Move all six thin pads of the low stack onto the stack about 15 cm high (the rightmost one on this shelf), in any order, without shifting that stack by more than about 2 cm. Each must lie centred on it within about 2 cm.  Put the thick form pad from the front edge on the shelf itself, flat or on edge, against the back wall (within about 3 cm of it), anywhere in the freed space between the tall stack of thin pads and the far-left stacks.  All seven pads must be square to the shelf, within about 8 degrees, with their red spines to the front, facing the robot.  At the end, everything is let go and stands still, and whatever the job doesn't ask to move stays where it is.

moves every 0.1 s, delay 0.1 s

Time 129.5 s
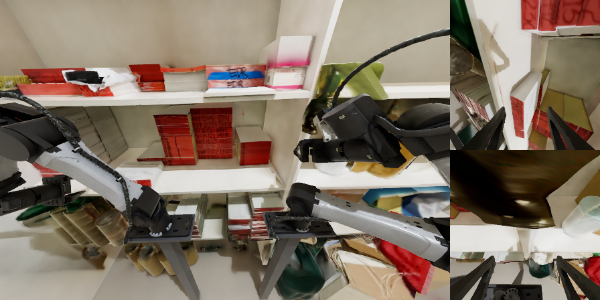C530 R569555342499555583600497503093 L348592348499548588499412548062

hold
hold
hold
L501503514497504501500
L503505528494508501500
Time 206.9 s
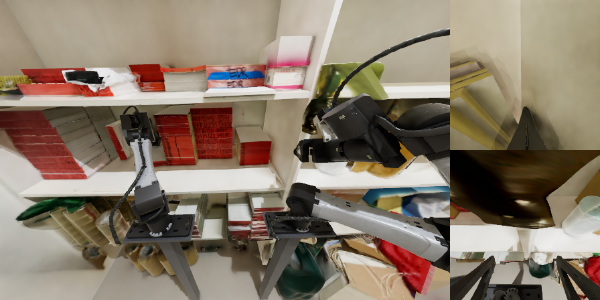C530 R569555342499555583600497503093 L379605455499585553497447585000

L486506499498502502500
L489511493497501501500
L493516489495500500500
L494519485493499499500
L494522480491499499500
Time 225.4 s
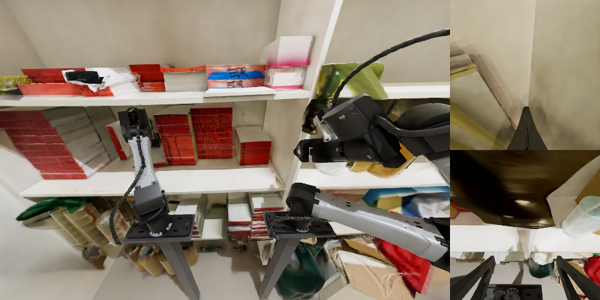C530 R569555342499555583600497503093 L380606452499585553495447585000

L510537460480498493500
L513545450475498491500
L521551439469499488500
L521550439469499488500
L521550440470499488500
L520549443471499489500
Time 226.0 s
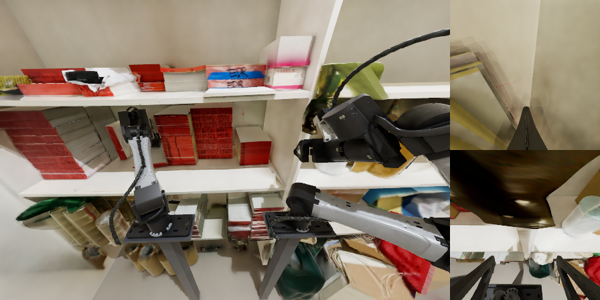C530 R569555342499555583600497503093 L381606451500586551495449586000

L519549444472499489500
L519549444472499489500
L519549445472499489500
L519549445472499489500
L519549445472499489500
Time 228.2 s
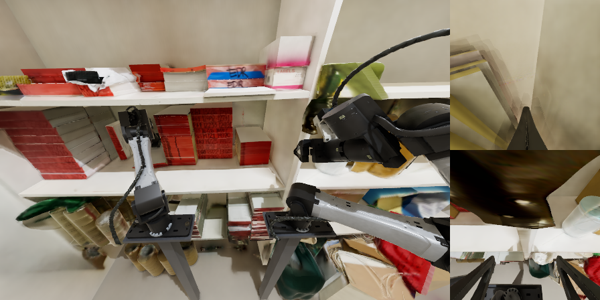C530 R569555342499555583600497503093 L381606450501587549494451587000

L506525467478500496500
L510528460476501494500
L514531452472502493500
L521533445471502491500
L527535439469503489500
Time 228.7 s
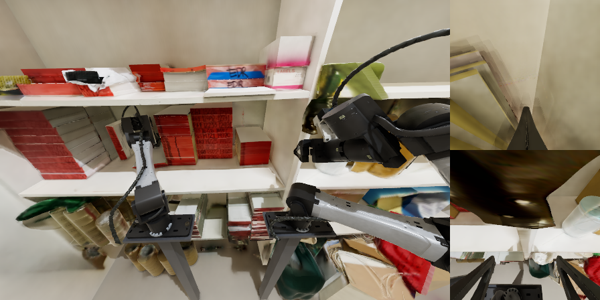C530 R569555342499555583600497503093 L381607450503590543495458590000

L535533436469504486500
L534533437469504486500
L533533439470503487500
L531533442471503487500
L538532439471504485500
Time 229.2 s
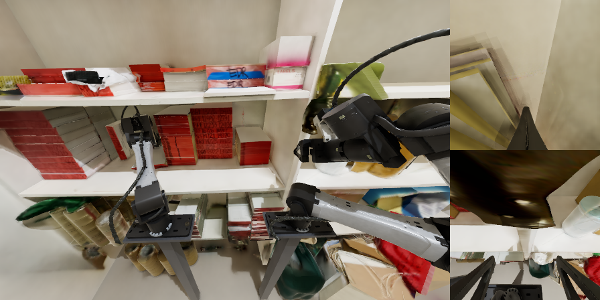C530 R569555342499555583600497503093 L382607447505592539496461592000

L538532440471504485500
L536530442472504486500
L541527440473505484500
L539529441473505485500
L538527443474504485500
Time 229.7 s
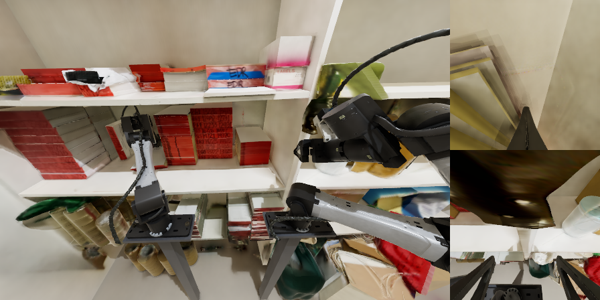C530 R569555342499555583600497503093 L385607444509593535497465594000

L542525442474506485500
L548523439474508484500
L545521441475507485500
L549519440475508485500
L543520447477506487500
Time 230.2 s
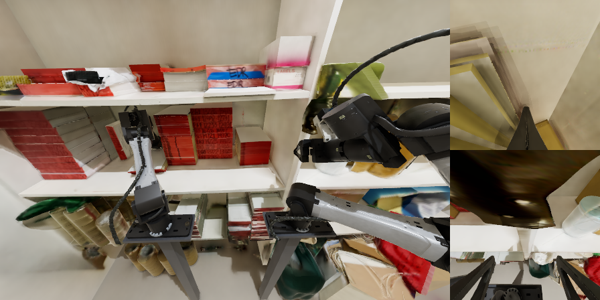C530 R569555342499555583600497503093 L390608438516594530500470595000

L538519452479505489500
L527516466483504492500
L500500500500500500500
L500500500
hold
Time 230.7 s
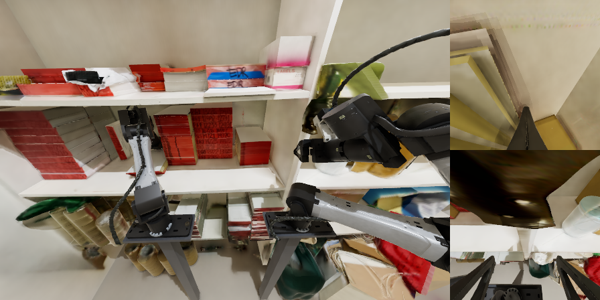C530 R569555342499555583600497503093 L393608435519595527502472596000

L502501500
L503501500
L503501500
L503501500
L503501500
L502501500
L503504493495500500500
L504508486491500500500
L504510479487499500500
L505512472483499500500
L505513466480499500500
L506514460477499500500
L510513447473499496500
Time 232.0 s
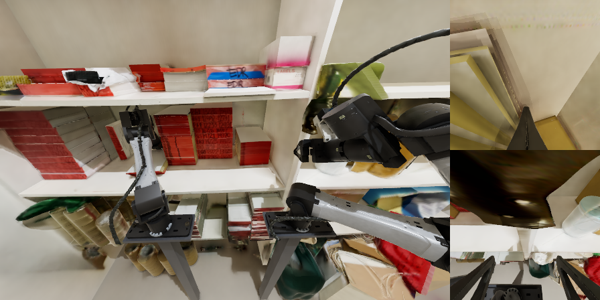C530 R569555342499555583600497503093 L393608435518595524503475597000

L513512434469499493500
L514510425468500493500
L513509421468501494500
L510506419469501492500
L507504419469502491500
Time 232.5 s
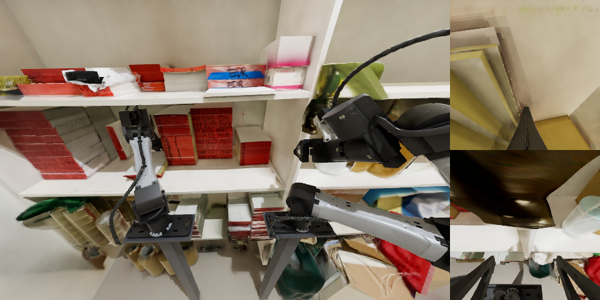C530 R569555342499555583600497503093 L395608426521597511503488599000

L500500500500500500500
L500500500500500500500
hold
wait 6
L499503494496499501500
L499505488492499501500
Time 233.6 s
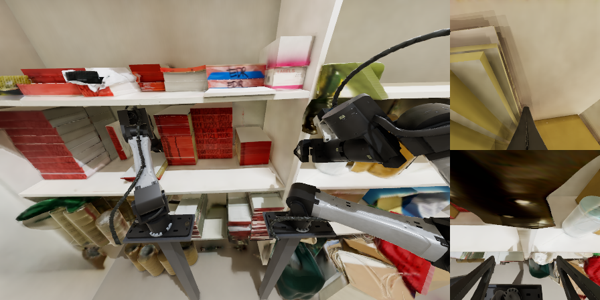C530 R569555342499555583600497503093 L395608425523597510504489599000

L500506481488499501500
L500507474485499500500
L500508468483499500500
L500508462481499500500
L497507449477500500500
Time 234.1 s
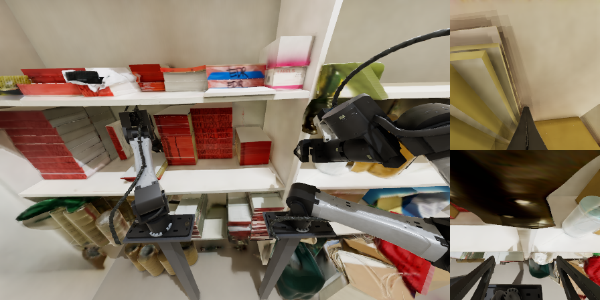C530 R569555342499555583600497503093 L395608424522597507504492600000

L494506437472501500500
L493505428473501497500
L491505422476501494500
L488503421477502494500
L500500500500500500500
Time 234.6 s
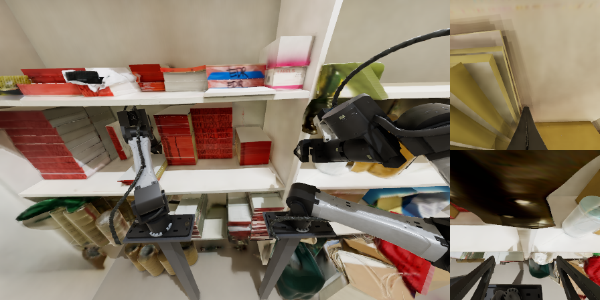C530 R569555342499555583600497503093 L395608419522598500503500600000

L500500500500500500500
L502502510
L499502509
L499502509
L499502509503500501500
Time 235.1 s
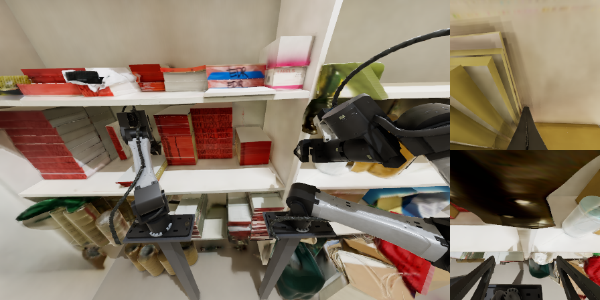C530 R569555342499555583600497503093 L394608416524597496503504600000

L499502510504500501500
L499502510504500501500
L499502509504500501500
L499502509504500501500
L499504503501500501500
L499505496499501501500
L499506489496501501500
L499507482493501501500
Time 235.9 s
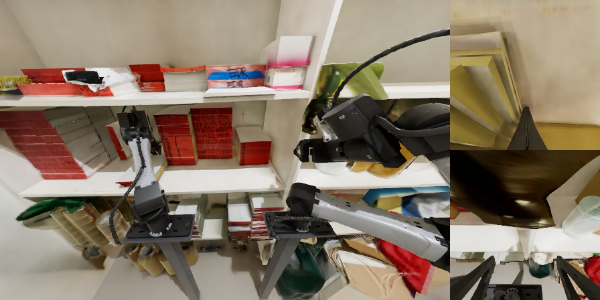C530 R569555342499555583600497503093 L394608416524597496502504600000

L500507476491501501500
L501507472489502501500
L497507462487503499500
L493507453484504498500
L490507447483504496500
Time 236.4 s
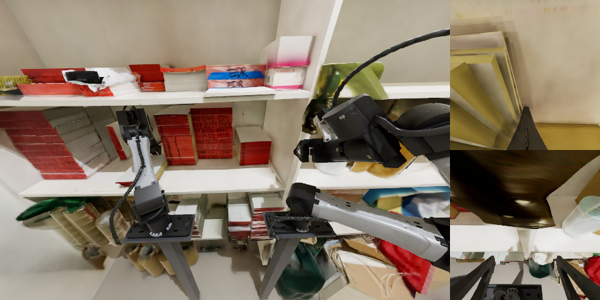C530 R569555342499555583600497503093 L394608416522598497504502600000

L487506442482504494500
L486506439483503492500
L486506437483502491500
L486506438484502491500
L500500500500500500500
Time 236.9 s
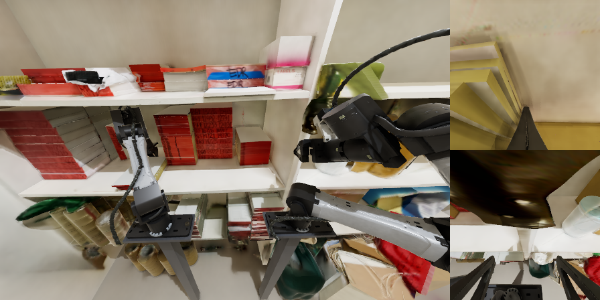C530 R569555342499555583600497503093 L392608411527596496505503600000

L500500500500500500500
L499499501
L497499500
L498499500
hold
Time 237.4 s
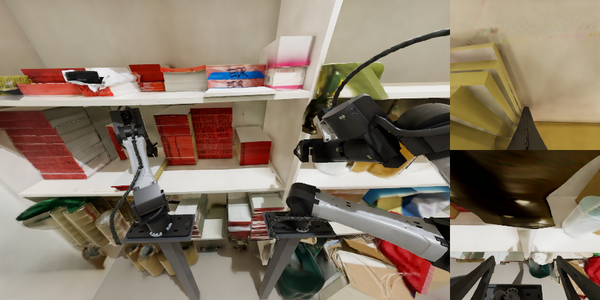C530 R569555342499555583600497503093 L392608410528596495505503600000

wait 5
L499500493497500500500
L499501485494500500500
L500501477491500499500
L501501470487500499500
L501501463484500498500
L502501456482500497500
L500500449480500496500
L499500442479500495500
L498500441480501494500
L497500443482501493500
L496500447483502493500
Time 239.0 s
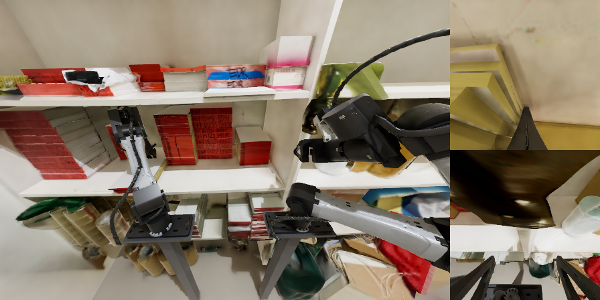C530 R569555342499555583600497503093 L392608404530595491504509600000

L497499451485502493500
L497499454487502494500
L497499455488502494500
L496499456489502494500
L495499459490502494500
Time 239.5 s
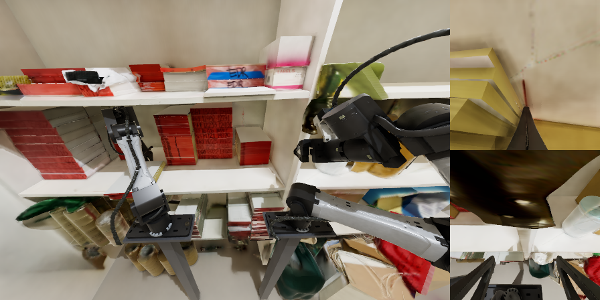C530 R569555342499555583600497503093 L391608398536593488504512599000

L495499460490503494500
L495499461491503495500
L494499461491503495500
L494499461491503495500
L493499463492503496500
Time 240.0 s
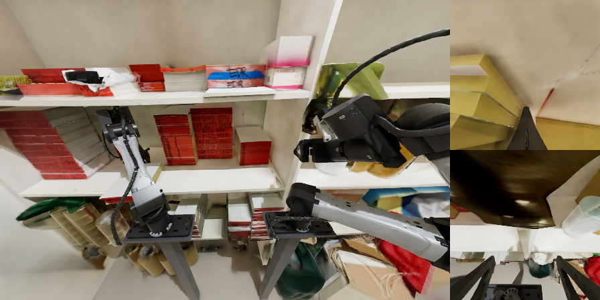C530 R569555342499555583600497503093 L390608393541590487505512599000

L493499463492504496500
L492498463492504496500
L491498463493504497500
L492498468493504498500
L494498474494503499500
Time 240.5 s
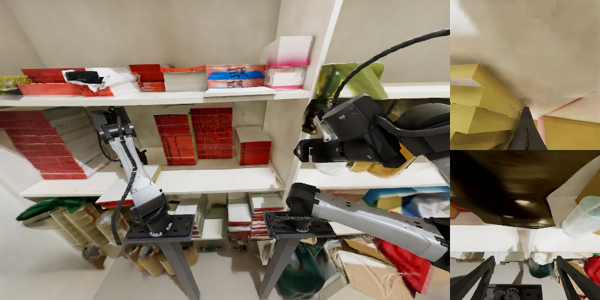C530 R569555342499555583600497503093 L389608388546588486506512599000

L494499485498503501500
L494500493501503502500
L493500497503502502500
L493500497503502502500
L493500501504502503500
L493500504506502503500
L493500507507501503500
L493500510508501503500
L493500513510501503500
L492500515511501503500
L492500515511501503500
L492500515511501503500
L492500515511501503500
L492500515510501503500
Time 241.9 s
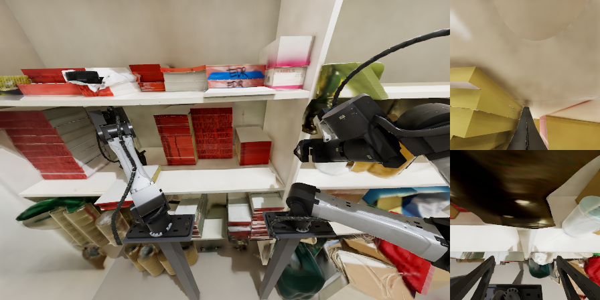C530 R569555342499555583600497503093 L389608387547587486507512599000

L493500515510500504500
L492500514509500504500
L493500513508500504500
L493500513508500504500
L493500513508500504500
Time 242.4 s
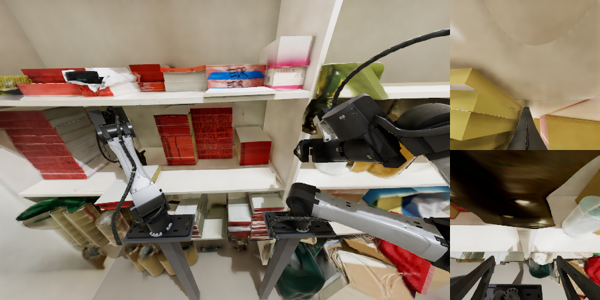C530 R569555342499555583600497503093 L389608387547587488507510599000

L493500513508500503500
L493500513508500503500
L493500513508500504500
L493500513507500504500
L493500513507500504500
L493500513507500504500
L493499513507500504500
L492494519514499499500
L491488525520499494500
L488482528526497491500
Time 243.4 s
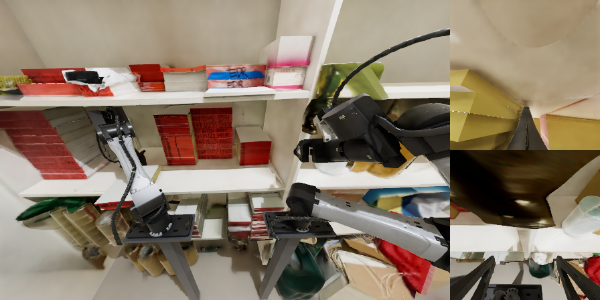C530 R569555342499555583600497503093 L388608389548588493508504600000

L489477526527495488500
L492472518526493485500
L494468515526492484500
L493465512526491484500
L493462511526490484500
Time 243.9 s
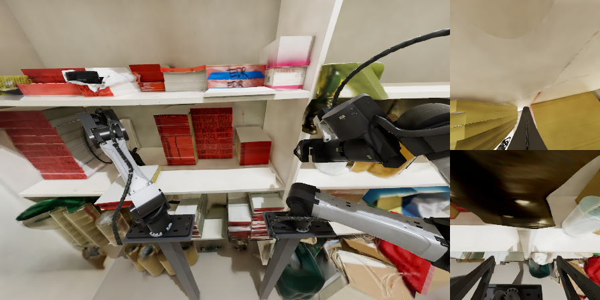C530 R569555342499555583600497503093 L382604394557579522498475597000

L491460510527489485500
L490457509527489486500
L492456506527490486500
L494455502528490485500
L491459494528489487500
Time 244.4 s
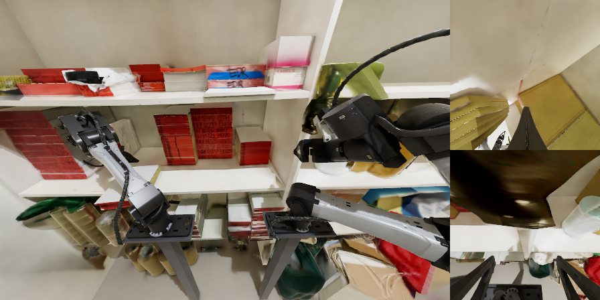C530 R569555342499555583600497503093 L375597395561561550482449584000

L486461487528488489500
L478466481525486494500
L472469478523484498500
L475472480519485501500
L474473479517486505500
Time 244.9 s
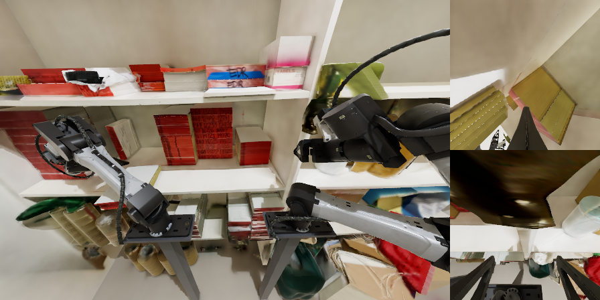C530 R569555342499555583600497503093 L367596384555542572464435567000

L472472478515486509500
L470473474513485512500
L475472481511488510500
L477472478509488512500
L479472475508488513500
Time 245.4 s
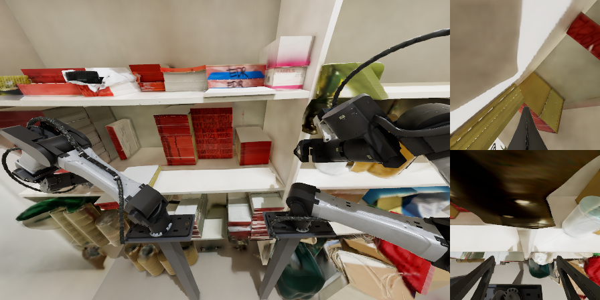C530 R569555342499555583600497503093 L358598372540540583459427555000

L481472470507487514500
L482468463506485517500
L487466461505484519500
L492465469504487517500
L496465471502487519500
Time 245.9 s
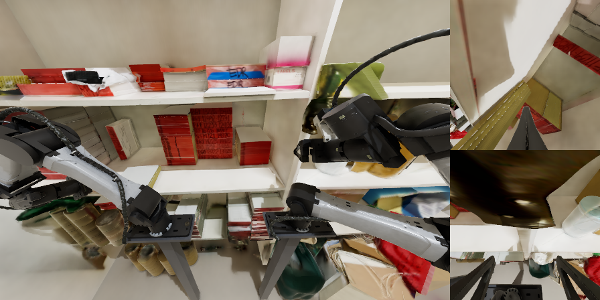C530 R569555342499555583600497503093 L357596357519542589461421546000

L501468470501486521500
L504472475501488517500
L499475471502486519500
L496479467502484522500
L498482475503488517500
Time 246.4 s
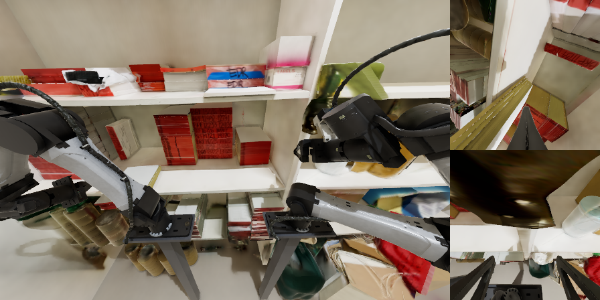C530 R569555342499555583600497503093 L362593345496545589467415541000

L494482472503487518500
L489483470504486521500
L493483477504489518500
L492480475504488518500
L489477479504490519500
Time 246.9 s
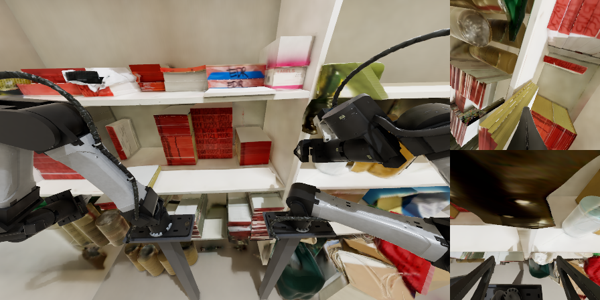C530 R569555342499555583600497503093 L364596333476545586470412537000

L493478479505490519500
L492477483505492516500
L492476487504494516500
L493474490504495515500
L495474489503495514500
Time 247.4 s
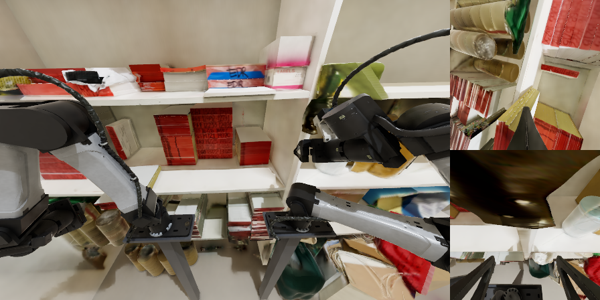C530 R569555342499555583600497503093 L365597326460541582476409534000

L495474490503496513500
L495475491503497513500
L496475492503497513500
L497476492503497512500
L496476493503497511500
